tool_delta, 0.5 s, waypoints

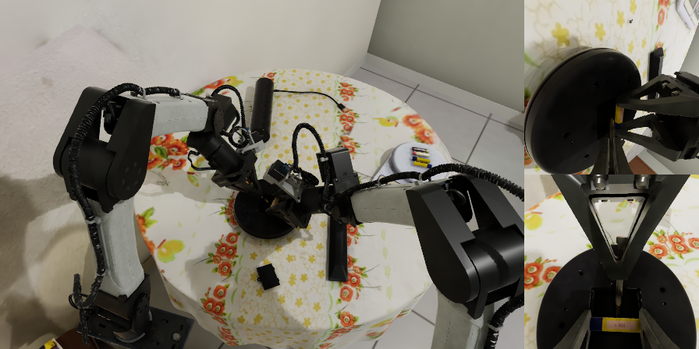R 29 663 439, -76 58 31, 38 0 93, 44. L -12 638 459, 62 74 -24, 69 -67 -28, 5. Camera 712, 0 78 62, 100 0 0

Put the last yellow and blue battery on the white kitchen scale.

R521500485500502499490 L500497500502499500495
